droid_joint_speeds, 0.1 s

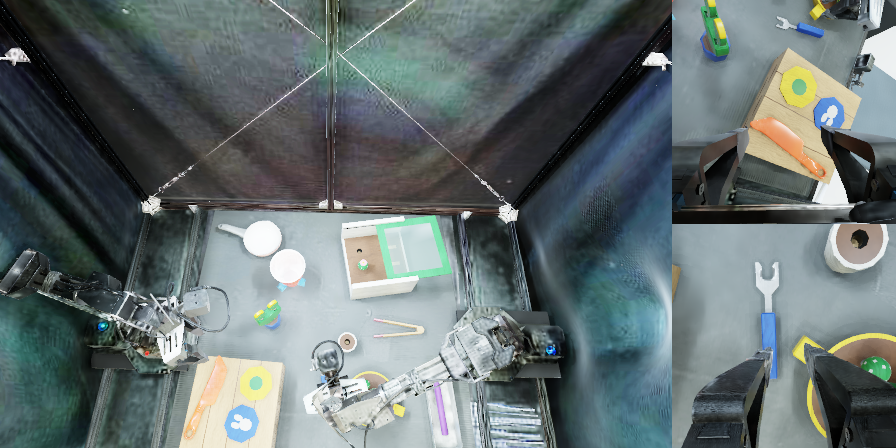R joints 25 27 -9 -23 78 106, -124 -20 85, 38 8 -92, 28 -96 3, 23. L joints -17 -53 38 0 72 -44, -61 281 255, -17 -50 -85, -86 -35 37, 65. Camera -210 -10 1220, 43 -1 -90, 2 -100 2

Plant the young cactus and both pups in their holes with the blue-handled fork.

[-0.04, 0.07, 0.02, 0.02, -0.10, -0.01, 0.67, 0.00, 0.00, 0.00, 0.00, 0.00, 0.00, 0.00]
